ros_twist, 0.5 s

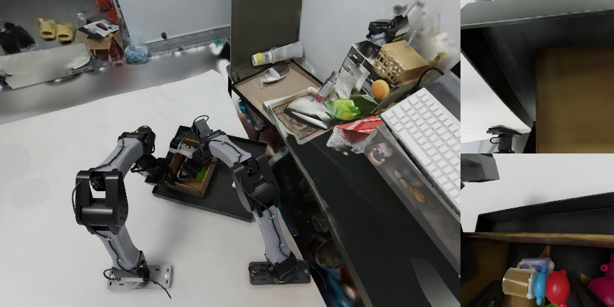R 374 100 58, -7 64 -77, 92 -25 -30, 73. L 309 139 75, -15 -46 -87, 93 -37 3, 3. Camera -85 -50 945, 51 -3 -86, -3 -100 2

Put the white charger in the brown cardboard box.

right_twist: {linear: {x: 0.017, y: -0.040, z: 0.138}, angular: {x: -0.13, y: 0.09, z: -0.34}}
right_gripper: {position: 0.072}
left_twist: {linear: {x: 0.000, y: 0.000, z: 0.000}, angular: {x: 0.00, y: 0.00, z: 0.00}}
left_gripper: {position: 0.000}
